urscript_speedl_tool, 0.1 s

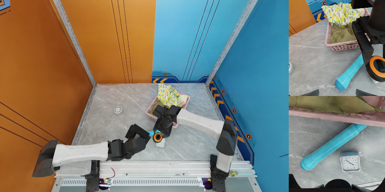R 88 760 299, -15 99 8, 90 17 -41, 53. L -40 722 281, 35 50 80, 84 22 -50, 74. Camera 879, 0 77 64, 100 1 0

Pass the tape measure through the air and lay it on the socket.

speedl(in_tool([0.014, -0.078, 0.009, 0.01, 0.02, 0.10]), a=5) # right
rq_move(214) # right
speedl(in_tool([0.012, 0.054, -0.011, 0.00, 0.06, 0.05]), a=5) # left
rq_move(0) # left
